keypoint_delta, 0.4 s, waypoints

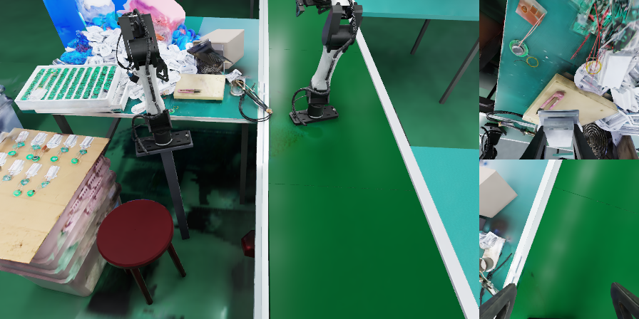R 288 556 1281, -15 88 46, 96 1 28, 94. L -292 748 1096, 36 93 10, -47 9 88, 25. Camera 867, 1 75 66, 100 -2 0

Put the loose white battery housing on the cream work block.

R500500500 L552515566510500473478507514
